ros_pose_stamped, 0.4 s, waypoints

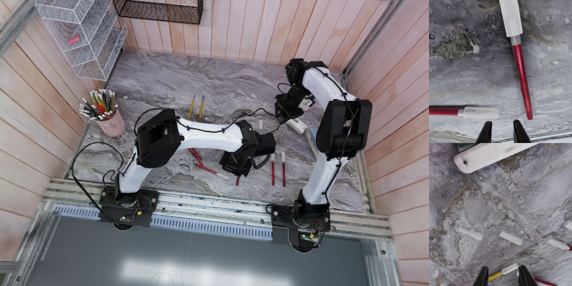R 346 -219 101, -7 13 -99, -88 -47 0, 24. L 126 -54 47, -3 5 -100, -34 -94 -4, 20. Camera -192 -1 850, 47 3 -88, 11 -99 2
right_pose: {position: {x: 0.3457, y: -0.2189, z: 0.1012}, orientation: {x: -0.855, y: 0.514, z: 0.063, w: 0.036}}
right_gripper: {position: 0.0239}
left_pose: {position: {x: 0.1262, y: -0.0537, z: 0.0470}, orientation: {x: -0.985, y: 0.171, z: 0.021, w: 0.024}}
left_gripper: {position: 0.0196}

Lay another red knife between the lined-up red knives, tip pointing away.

right_gripper: {position: 0.0252}
left_pose: {position: {x: 0.1361, y: -0.0337, z: 0.0619}, orientation: {x: -0.928, y: 0.374, z: 0.002, w: 0.006}}
left_gripper: {position: 0.0351}
